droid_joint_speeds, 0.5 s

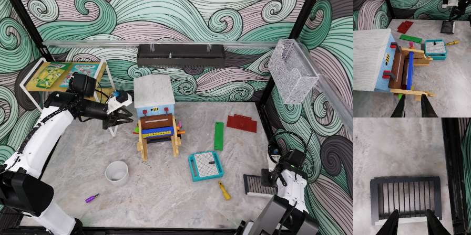R joints -36 73 40 -37 -7 -28, 227 -444 77, 37 -10 -92, -13 -99 5, 38. L joints -10 95 101 -63 46 56, 355 114 317, 24 -77 -59, -97 -21 -12, 21. Camera -124 -68 885, 65 1 -76, 1 -100 0

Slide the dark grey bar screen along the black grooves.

[0.00, 0.05, -0.05, 0.10, 0.00, 0.02, 0.58, 0.00, 0.00, 0.00, 0.00, 0.00, 0.00, 0.78]
